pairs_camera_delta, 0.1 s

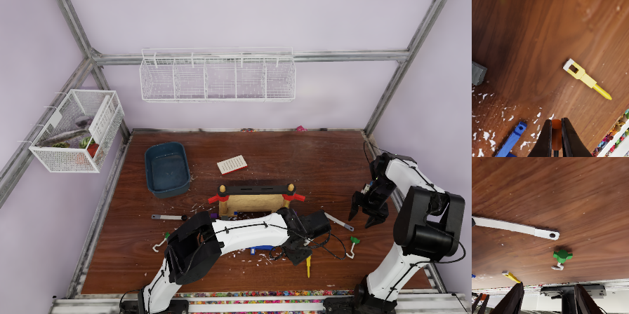R 413 215 863, -19 80 57, 90 37 -22, 49. L 184 298 819, 21 52 83, 50 67 -55, 12. Camera 886, 0 -63 -78

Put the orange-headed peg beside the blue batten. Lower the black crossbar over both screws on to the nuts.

R: position x=+9 y=+27 z=-7 rotation rx=-8.1 ry=+3.7 rz=+2.9 grip=+1 | L: position x=+9 y=+23 z=+23 rotation rx=+1.0 ry=+0.9 rz=-1.3 grip=-12
